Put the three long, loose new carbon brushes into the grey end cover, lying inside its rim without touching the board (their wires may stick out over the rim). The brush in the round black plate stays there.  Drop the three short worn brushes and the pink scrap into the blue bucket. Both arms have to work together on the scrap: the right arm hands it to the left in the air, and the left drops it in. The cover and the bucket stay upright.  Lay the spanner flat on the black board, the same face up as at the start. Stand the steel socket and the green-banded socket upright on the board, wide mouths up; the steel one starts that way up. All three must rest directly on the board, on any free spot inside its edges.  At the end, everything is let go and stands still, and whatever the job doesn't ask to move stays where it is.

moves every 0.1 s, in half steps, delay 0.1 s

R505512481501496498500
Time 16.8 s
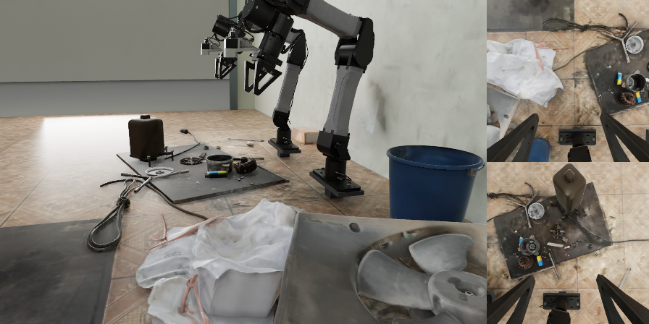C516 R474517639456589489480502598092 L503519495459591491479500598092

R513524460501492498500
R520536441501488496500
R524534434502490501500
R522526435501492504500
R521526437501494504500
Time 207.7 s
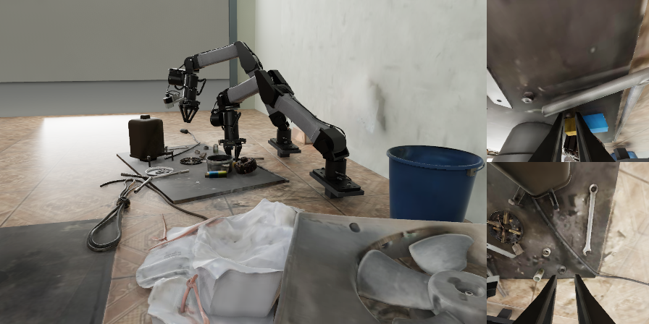C516 R437567663486599492450500587028 L489598603506598481598498520019

L500484494
L500484492
L501484490
L503484490
L503484490
L503484490
L503484490
L503484490
L503484490
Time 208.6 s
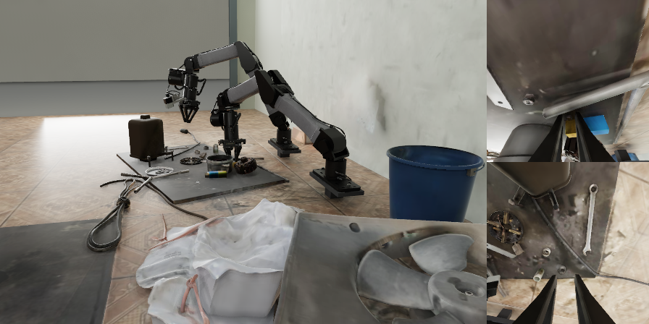C516 R437567663486599492450500587028 L489599603505598482598498520019

L500484492
L500484494
L499484496
L501486496
L501484496
L501484496
L501484496
L499484496
L501486496
L501486496
L501486496
L499492498
L499498498
hold
L499496498499502502495
L499496498499502502495
L498496499499502502492
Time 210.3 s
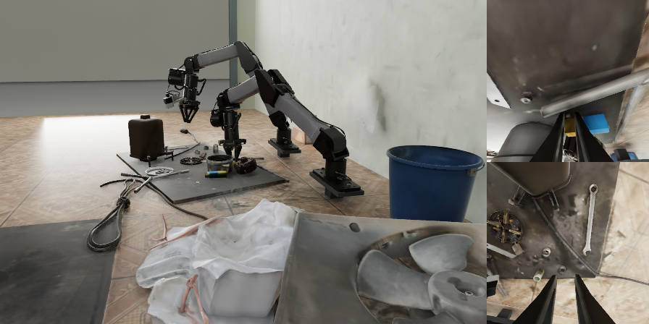C516 R437567663486599492450500587028 L489599602506598481598498520015

L498496501500502500494
L498496501500502500495
L498496501500502500495
L498496501499502502495
L498496501499502502495
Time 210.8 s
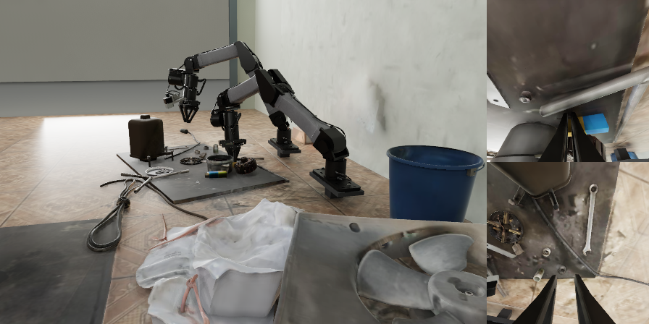C516 R437567663486599492450500587028 L490599602506598481598498520006

L498496501499500502495
L498496501500500500506
hold
L498496501
L498496501
L498496501
L498496501
L496496501
L498496501
L498496501
L498496501
L498496501
L498496501
hold
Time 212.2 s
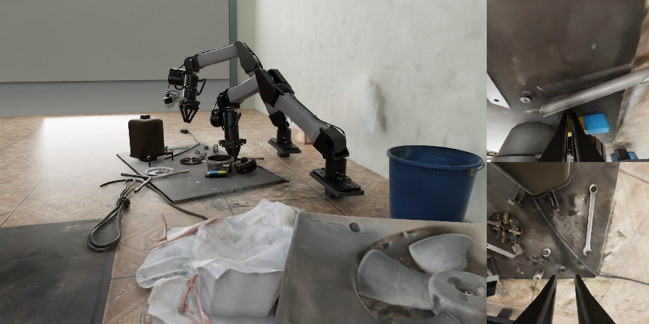C516 R437567663486599492450500587028 L489599602506598482598498520006

hold
hold
L503502497
L503504497
L502504499
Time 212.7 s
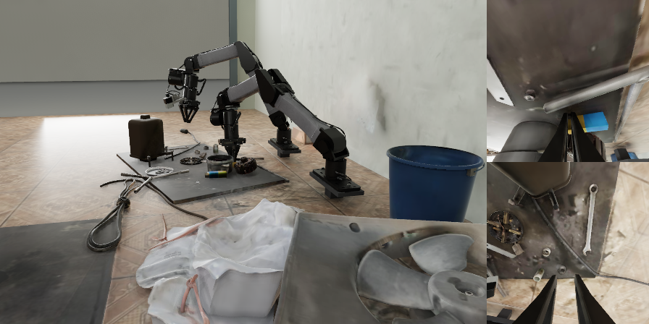C516 R437567663486599492450500587028 L489598602505598482598498520006

L502504499
L502486501504502501500
L501468504508502502500
L500440508514502504500
L499414510519500505500
L501394511526500505500
L508388510526498503500
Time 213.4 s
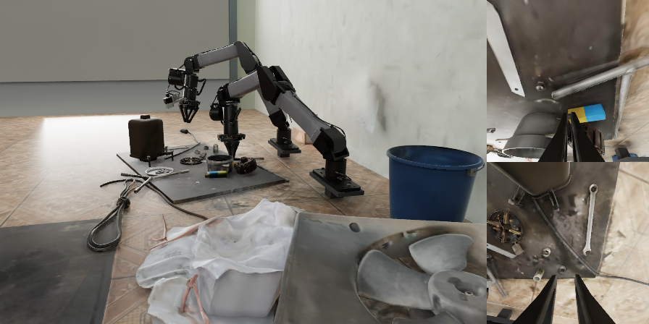C516 R437567663486599492450500587028 L488593603503599485598500519006

L517400492525494501500
L523412477523492500500
L527428455521486500500
L521434448522480504500
L515448444521476508500
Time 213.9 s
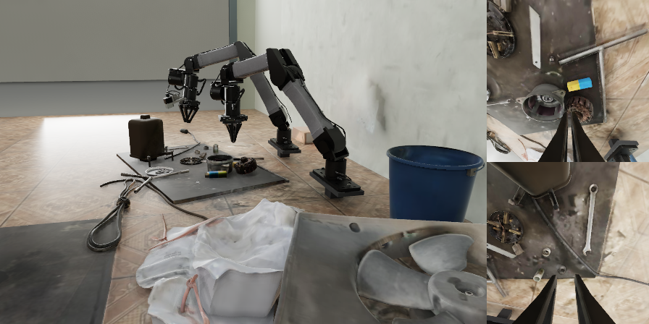C516 R437567663486599492450500587028 L490573596501600496597500524006

L509460446522472512500
L506472448519470514500
L506478448517470513500
L503480445517470515500
L501480442517468515500
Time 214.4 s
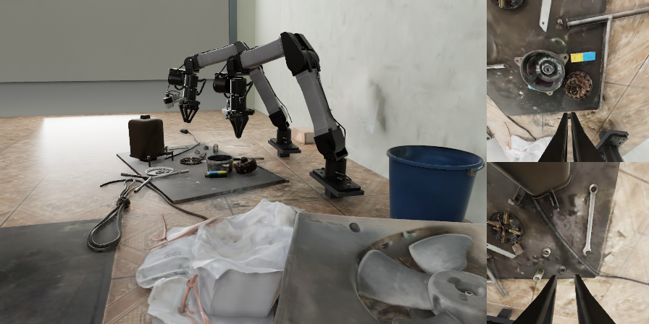C516 R437567663486599492450500587028 L494566581499600499592501538006

L502480438514468516500
L500480438514468516500
L501482436512470518500
L500484434510470517500
L500484432508470517500
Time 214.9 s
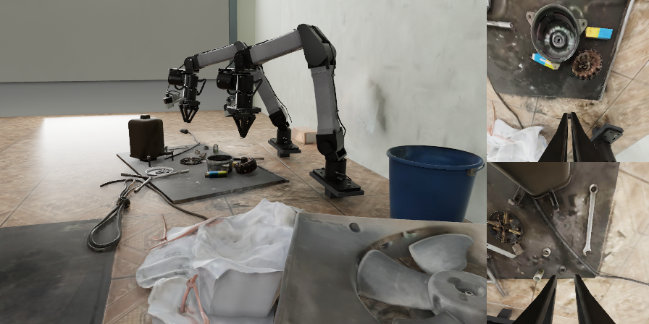C516 R437567663486599492450500587028 L499562562495600501583503556006

L499486429508470517500
L499486427505470518500
L500486425505470518500
L500486425503470518500
L502488424503472518500
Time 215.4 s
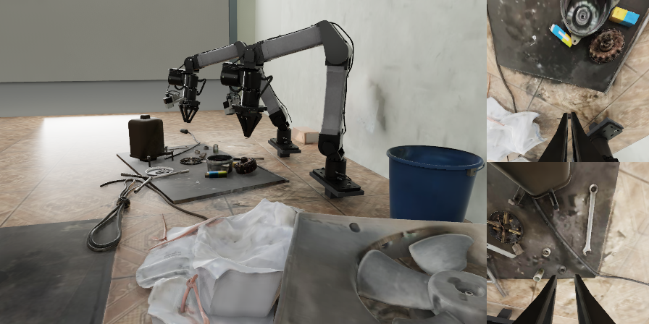C516 R437567663486599492450500587028 L502559547491600501571505570006

L505490422502472515500
L505490421500474515500
L505490421498474514500
L508490419499476512500
L510492420497478512500
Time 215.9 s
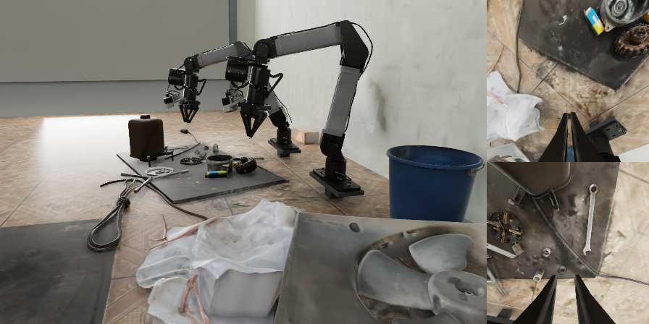C516 R437567663486599492450500587028 L504554528483599499552510585006

L514492419497478510500
L518494420498480508500
L518494418496480507500
L520494420496480507500
L519492422496482507500
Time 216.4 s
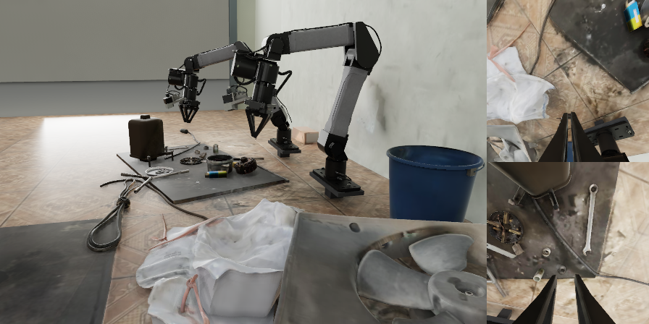C516 R437567663486599492450500587028 L506551509479598493533513593006

L523492423496480507500
L525490424495480509500
L526486426493480509500
L530482429493480511500
L533482432493480511500
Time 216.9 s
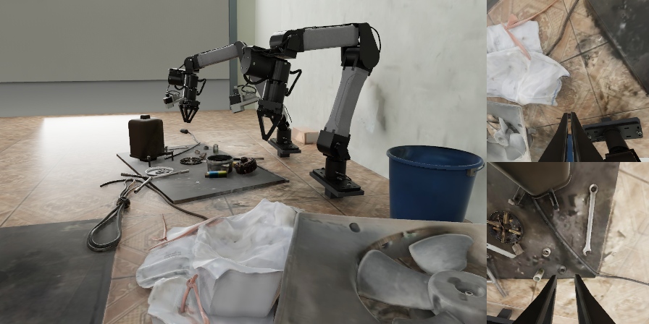C516 R437567663486599492450500587028 L513550493480597487516516597006

L536478431493480511500
L539476434491480510500
L538476436491480510500
L541474441489480509500
L545472442489480509500
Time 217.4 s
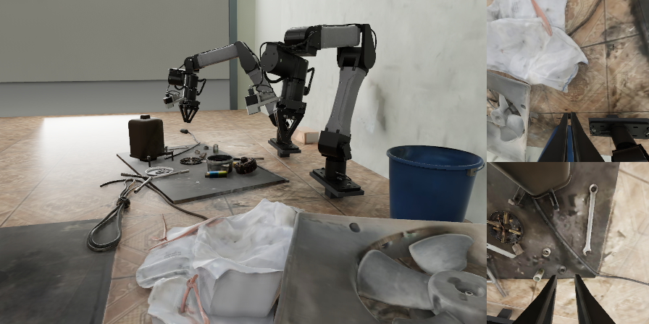C516 R437567663486599492450500587028 L525548477484597481494519598006

L551472443487480509500
L555474444488482507500
L556476449488482507500
L557476451488482505500
L560476456486480505500
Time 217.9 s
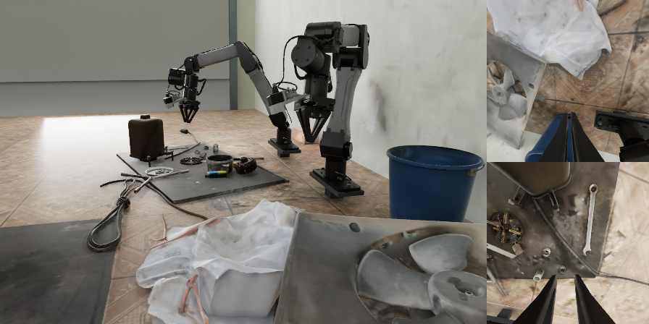C516 R437567663486599492450500587028 L540545466489596475475522594006

L563476459486480505500
L566478464487480503500
L570478465487480503500
L570480472487480501500
L573482475487480501500
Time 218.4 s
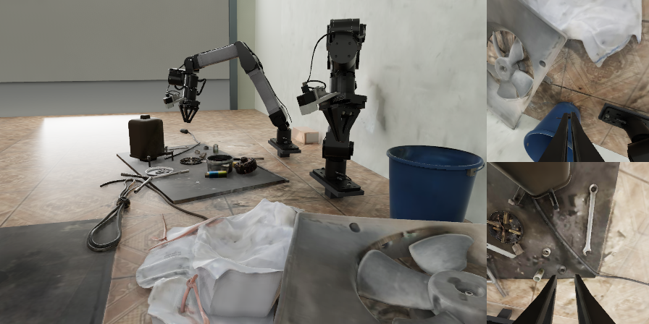C516 R437567663486599492450500587028 L557543460497596471458525587006

L574484481487480501500
L575484485486480498500
L573486491488482499500
L572488493488482497500
L576492496488482497500
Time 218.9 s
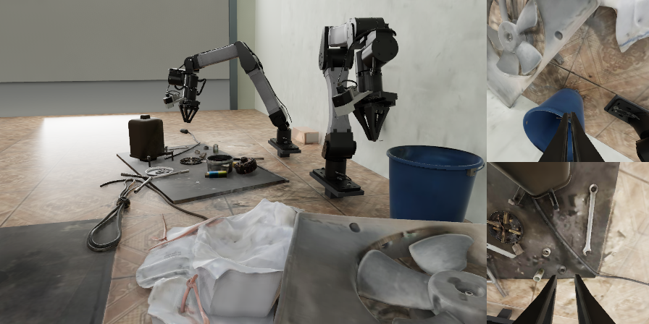C516 R437567663486599492450500587028 L575543459505595470442527577006

L575494498490482497500
L577496500491482495500
L577498500491484495500
L548498492490492497500
L545498487490494497500
